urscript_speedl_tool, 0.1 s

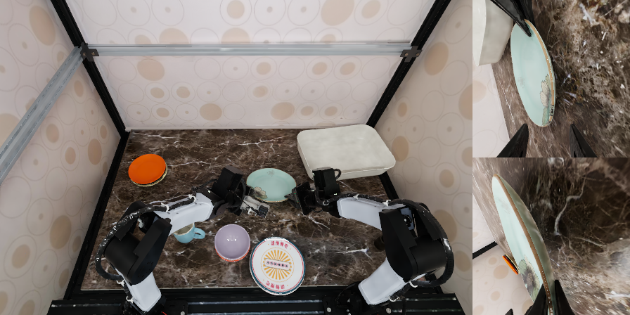R 197 833 480, -56 70 44, 32 68 -66, 8. L 57 796 460, 57 69 44, -33 69 -65, 40. Camera 894, 1 78 62, 100 -1 0

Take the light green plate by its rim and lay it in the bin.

speedl(in_tool([-0.007, -0.016, -0.005, 0.05, -0.05, -0.02]), a=5) # right
rq_move(255) # right
speedl(in_tool([0.002, 0.015, 0.099, 0.20, -0.09, 0.11]), a=5) # left
rq_move(144) # left
